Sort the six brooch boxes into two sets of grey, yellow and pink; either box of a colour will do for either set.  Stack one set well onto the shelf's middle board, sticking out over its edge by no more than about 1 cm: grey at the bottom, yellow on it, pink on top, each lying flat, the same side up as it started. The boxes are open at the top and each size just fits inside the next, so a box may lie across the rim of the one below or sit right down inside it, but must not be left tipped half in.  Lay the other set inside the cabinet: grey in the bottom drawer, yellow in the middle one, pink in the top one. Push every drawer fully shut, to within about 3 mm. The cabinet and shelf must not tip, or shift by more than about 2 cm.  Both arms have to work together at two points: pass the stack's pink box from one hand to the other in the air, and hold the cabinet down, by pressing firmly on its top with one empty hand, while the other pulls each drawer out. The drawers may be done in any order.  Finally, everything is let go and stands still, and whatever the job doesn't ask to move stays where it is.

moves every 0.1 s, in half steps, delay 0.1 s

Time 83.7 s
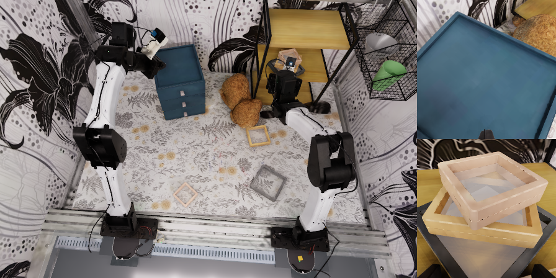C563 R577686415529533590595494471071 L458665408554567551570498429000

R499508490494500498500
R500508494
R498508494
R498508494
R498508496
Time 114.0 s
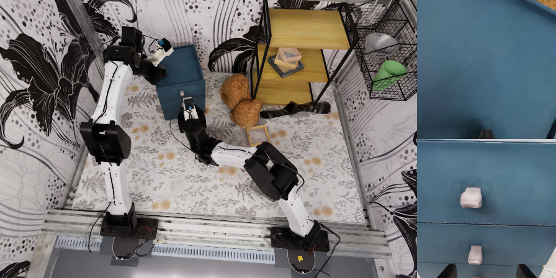C563 R478700386477518596597498524047 L458676406545578543571498429000

R479526546498502500500 L448718371394490532500
R484480549503504508500 L450718371394490532500
R490476529505504508500 L450718371394490532500
R495496508 L450718371394490532500
R500518494 L448718371394490532500
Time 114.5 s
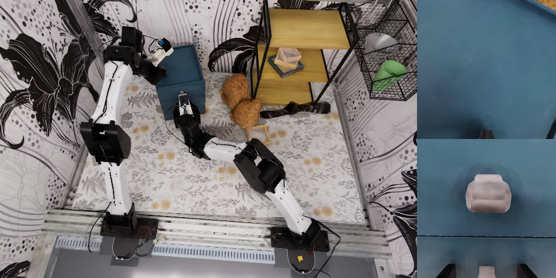C563 R474703395479516596598499522048 L458676406545578543571498429000

R501524492494500496500 L450718371394490532500
R499520492496500496500 L450718371394490532500
R501518492 L450718371394490532500
R502516494 L448718371394490532500
R502516494 L448718371394490532500
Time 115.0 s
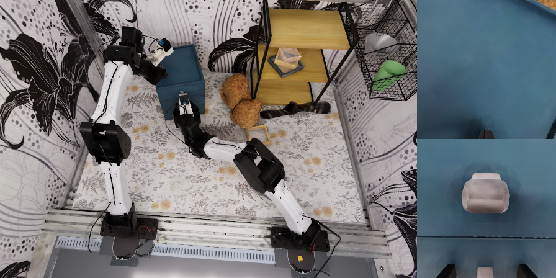C563 R474704395479517596598499522048 L458676406545578543571498429000

R502516494 L450718371394490532500
R502514494 L450718371394490532500
R500510494 L450718371394490532500
R498504496 L450718371394490532500
L450718371394490532500
L448718371394490532500
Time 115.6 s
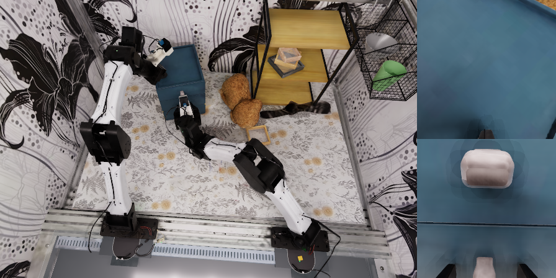C563 R474706395479519596598498522048 L458676406545578543571498429000

L448718371394490532500
L450718371394490532500
L450718371394490532500
R502498502500500500460 L450718371394490532500
R500498502500500500460 L448718371394490532500
R500498502500500500472 L448718371394490532500
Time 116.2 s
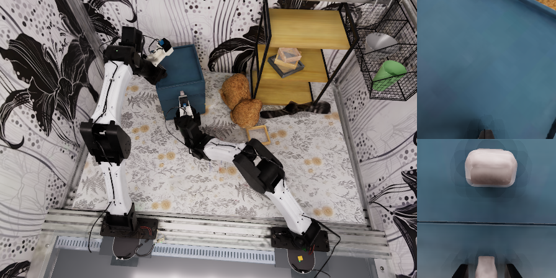C563 R474706395479519596598498522015 L458676406545578543571498429000

R502498502500500500486 L450718371394490532500
R500498502500500500486 L450718371394490532500
R500498500500500500486 L450718371394490532500
R510490475502504506490 L450718371394490532500
R520480446505508510490 L450718371394490532500
R528482416505508510490 L448718371394490532500
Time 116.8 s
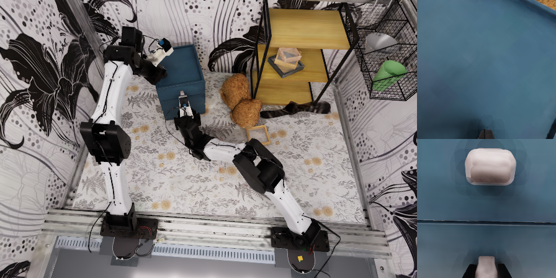C563 R475706393479518596598499522015 L458676406545578543571498429000

R533484401503508508490 L448718371394490532500
R533484399502508506490 L448718371394490532500
R533486399502508506490 L450718371394490532500
R533486399500508506490 L450718371394490532500
R535488397500508506490 L450718371394490532500
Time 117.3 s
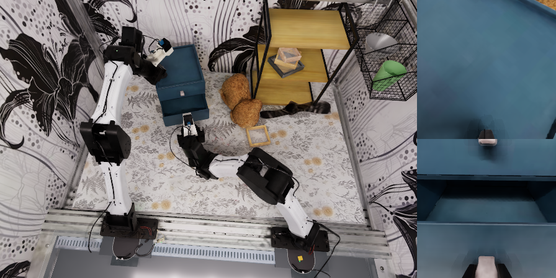C563 R479706372479517596598499521015 L458676406545578543571498429000

R531490405500506504490 L450718371394490532500
R528490412500506502490 L450718371394490532500
R521494428498502500490 L450718371394490532500
R513496437498500498490 L448718371394490532500
R509496459 L449718373394490532500
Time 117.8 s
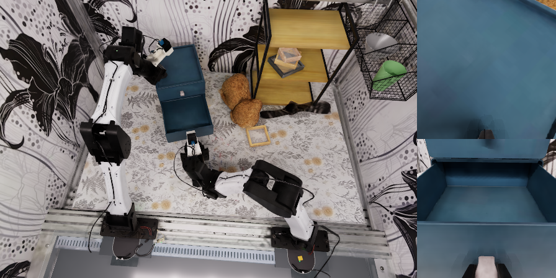C563 R483706355479517596598499521015 L458676406545578542570498429000

R506496475 L449718373394490532500
R503496486 L450718371394490532500
R503496488 L450718371394490530500
R503496490 L451718373394490532500
R503496490 L451718373394490532500
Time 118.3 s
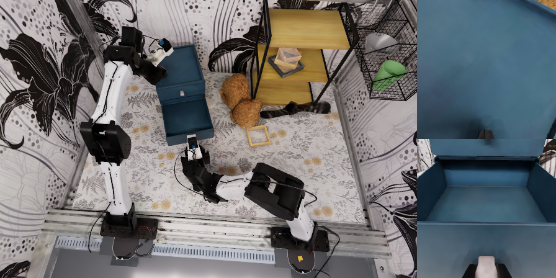C563 R483706354480517596598499521015 L458676406545578542570498429000

R503496492 L452718371394490530500
R502496494 L451718373394490532500
R502496498 L450718371394490532500
R500496500 L451718373394490530500
R500496502 L451718373394490532500
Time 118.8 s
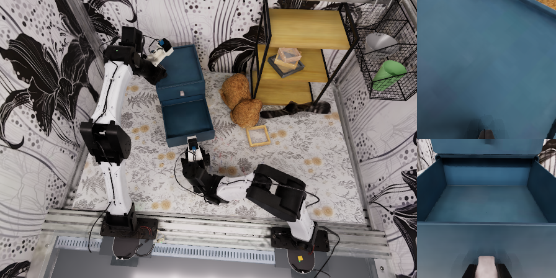C563 R483706352480518596598499521015 L458676406545578542570498429000

R500496502 L450718371394490530500
R500496502 L452718371394490530500
R500496502 L450718371394490532500
R500496502 L452718371394490532500
R500496502 L450718371394490530500
R500496502 L451718373394490530500
R500496502 L450718371394490530500
R500496502 L452718371394490530500
R498496502 L452718371394490530500
R498496500 L452718371394490530500
R498496500 L452718371394490530500
R498496500 L452718371394490530500
R500496502 L452718371394490530500
R500496502 L452718371394490530500
R502496500500502498517 L452718371394490530500
R506498498500504500517 L452718371394490530500
R510504475496502498517 L452718371394490530500
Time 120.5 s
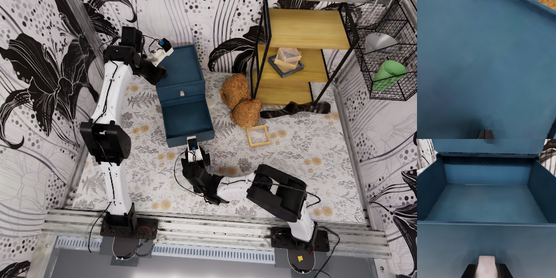C563 R484706352479519596597496522030 L458676406545578542570498429000

R513512457492500501500 L452718371394490530500
R549510452480498497500 L452718371394490530500
R579500458470498498500 L452718371394490530500
R617488487462500503500 L452718371394490530500
R633486510456502505500 L452718371394490530500
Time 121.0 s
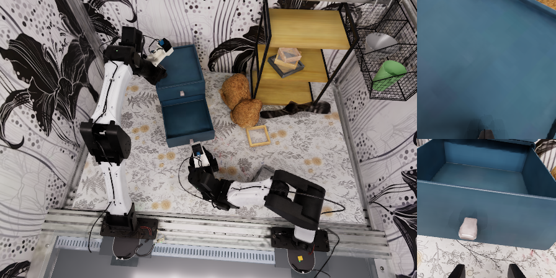C563 R495704344477531592596490528033 L458676406545578542570498429000

R640512524454502503500 L452718371394490530500
R638538520454498499500 L452718371394490530500
R633560512452496498500 L452718371394490530500
R629566510452494496500 L452718371394490530500
R625556513454494497495 L452718371394490530500
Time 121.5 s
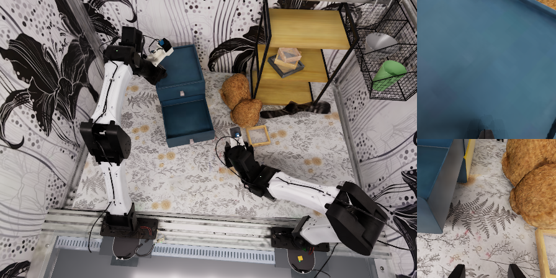C563 R528704351482553583597494525033 L458676406545578542570498429000

R625552515456494499495 L452718371394490530500
R626546517458496501500 L452718371394490530500
R624544519462498503500 L452718371394490530500
R604526526472506504500 L452718371394490530500
R585502540486514507500 L452718371394490530500
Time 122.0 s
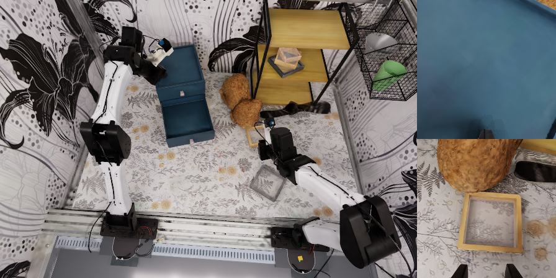C563 R561712355490572569598495520029 L458676406545578542570498429000

R541492537495510508500 L452718371394490532500
R510498527497506508500 L452718371394490530500
R493504517497502508500 L450718371394490530500
R491504517499504508500 L451718373394490532500
R493500519501504508500 L452718371394490530500
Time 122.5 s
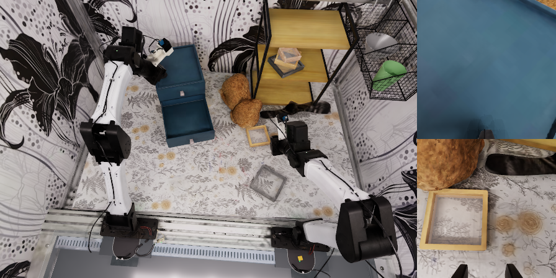C563 R566711358490573568598496518029 L458676406545578542570498429000

R493500519501506508500 L452718371394490530500
R495498516500506506500 L450718371394490530500
R497492514502506506500 L452718371394490530500
R497492510504504506500 L452718371394490530500
R498494506 L452718371394490530500
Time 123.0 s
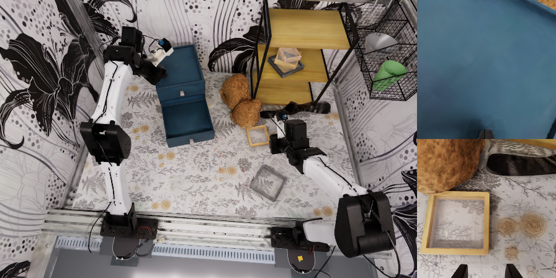C563 R566711359490573567599499516029 L458676406545578542570498429000

L452718371394490530500
L452718371394490530500
L452718371394490530500
R500504498 L452718371394490530500
R500504498 L452718371394490530500
R500504498 L452718371394490530500
R500504498 L452718371394490530500
R502504498 L452718371394490530500
R500504498 L452718371394490530500
R500504498 L452718371394490530500
R502504498 L452718371394490530500
R502502498 L452718371394490530500
R500502498 L452718371394490530500
L452718371394490530500
L452718371394490530500
R494510531506500500500 L452718371394490530500
R489516563512500501500 L452718371394490530500
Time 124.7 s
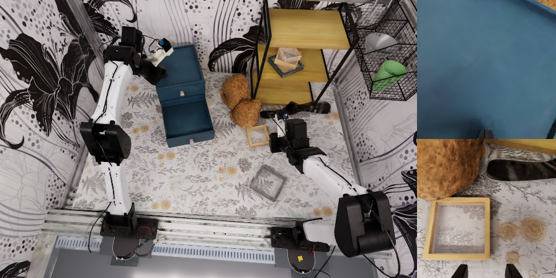C563 R565711361489572568599500516029 L458676406545578542570498429000

R486538583512500501505 L452718371394490530500
R485542593512500501505 L452718371394490530500
R488530577514500501500 L452718371394490530500
R492524555514500501500 L452718371394490530500
R498522526510500499500 L452718371394490530500
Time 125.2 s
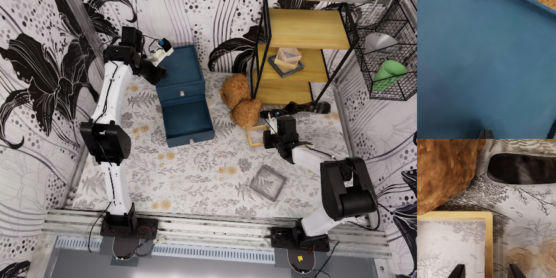C563 R563726371489574567599500516033 L458676406545578542570498429000

R501532510502500500500 L452718371394490530500
R502528500 L452718371394490530500
R504520496 L452718371394490530500
R502506500 L452718371394490530500
L452718371394490530500
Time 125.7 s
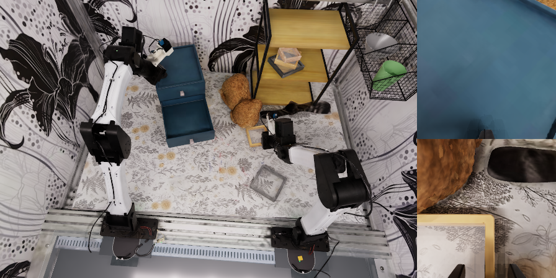C563 R563729372489573567599500516033 L458676406545578542570498429000

L452718371394490530500
L452718371394490530500
L452718371394490530500
L452718371394490530500
L452718371394490530500
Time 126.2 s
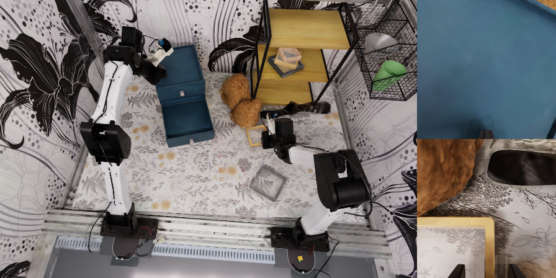C563 R563729372489573568599500516033 L458676406545578542570498429000

L452718371394490530500
L452718371394490530500
L452718371394490530500
R500500498500500498467 L452718371394490530500
R500500498500500498467 L452718371394490530500
R502500498500500500487 L452718371394490530500
R504500498500502500494 L452718371394490530500
R502500500500500500494 L452718371394490530500
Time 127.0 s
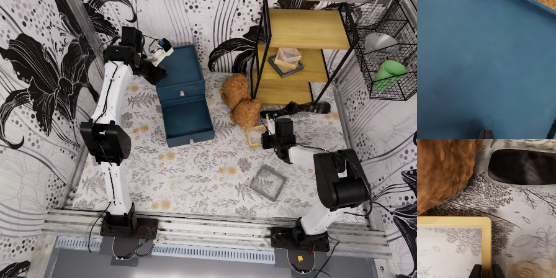C563 R563729372489573568599500516007 L458676406545578542570498429000

R500500498500500500494 L452718371394490530500
R506480473492504499494 L452718371394490530500
R510460449486506497494 L452718371394490530500
R511448401484508495494 L452718371394490530500
R510442369488510495494 L452718371394490530500
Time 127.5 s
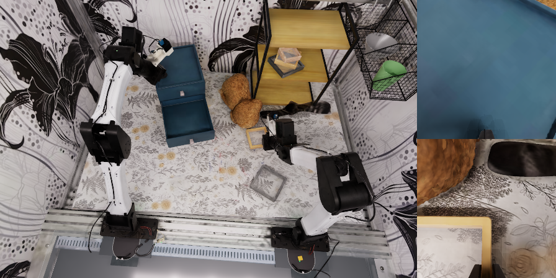C563 R564727368490575565599499516007 L458676406545578542570498429000

R488418387490512495494 L452718371394490530500
R472394422490512495494 L452718371394490530500
R445368466498514496494 L452718371394490530500
R431352483506514498494 L452718371394490530500
R409358493510512499494 L452718371394490530500
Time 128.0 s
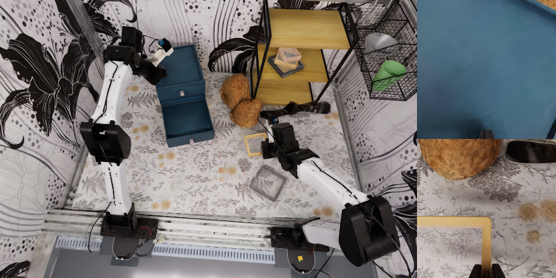C563 R553704353491576564599497517007 L458676406545578542570498429000

R402370499510512501494 L452718371394490530500
R387390516510512501494 L452718371394490530500
R378410531508510501494 L452718371394490530500
R369438542508510499494 L452718371394490530500
R365452548508508501494 L452718371394490530500
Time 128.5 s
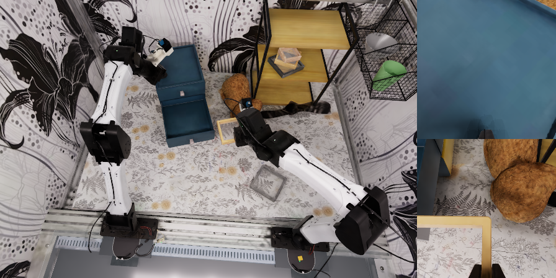C563 R527685356487571569598498521007 L458676406545578542570498429000

R364472556510508501494 L452718371394490530500
R364486562508508501494 L452718371394490530500
R365502566508506503494 L452718371394490530500
R365510566508504503494 L452718371394490530500
R390524558506502506494 L452718371394490530500
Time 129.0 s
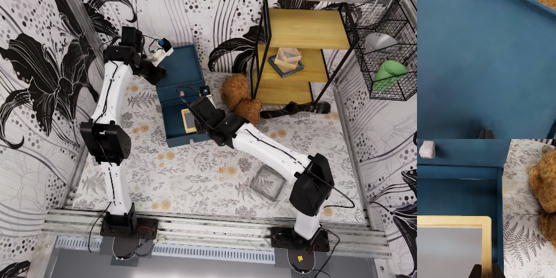C563 R492686370484569570597498524007 L458676406545578542570498429000

R414532553505502508494 L452718371394490530500
R455540541500504506494 L452718371394490530500
R475540536501504508494 L452718371394490530500
R486540533499504508494 L452718371394490530500
R488542533499504508494 L452718371394490530500
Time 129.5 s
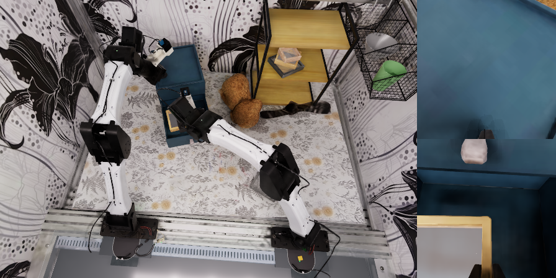C563 R481698376484571569597497525007 L458676406545578542570498429000

R494544533498504504494 L452718371394490530500
R496544526498504502494 L452718371394490530500
R495534520498504502494 L452718371394490530500
R497526518498504502494 L452718371394490530500
R497512516 L452718371394490530500
